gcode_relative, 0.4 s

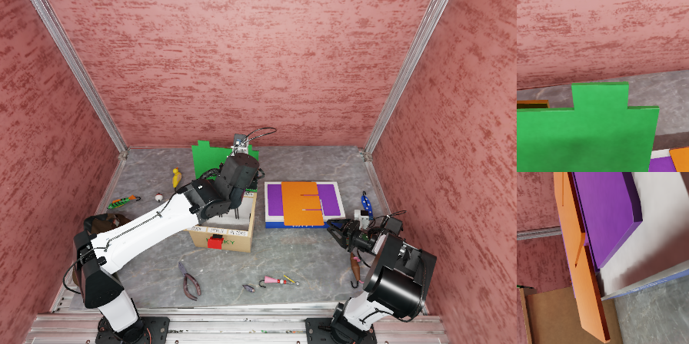R 301 -312 89, 61 73 -31, -21 -23 -95, 33. L 380 -17 327, 91 -13 -39, -14 -99 -1, 11. Camera -117 -56 892, 63 0 -77, 0 -100 1

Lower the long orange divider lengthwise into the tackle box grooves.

T1 G91 G1 X3.0 Y1.5 Z-1.7 A0.9 B-0.8 C-1.5 S32.1
T2 G91 G1 X0.0 Y0.0 Z0.0 A0.0 B0.0 C0.0 S11.0
